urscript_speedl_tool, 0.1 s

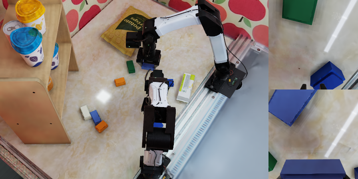R 74 1115 836, 3 100 0, 98 -3 -22, 63. L 89 1116 562, 0 100 -2, 97 0 -25, 19. Camera 1170, 0 85 53, 100 -1 0

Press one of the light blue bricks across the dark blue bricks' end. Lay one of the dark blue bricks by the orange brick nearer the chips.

speedl(in_tool([0.105, 0.031, -0.027, 0.05, 0.02, -0.24]), a=5) # right
rq_move(117) # right
speedl(in_tool([-0.006, 0.009, -0.007, 0.01, 0.01, 0.37]), a=5) # left
rq_move(203) # left
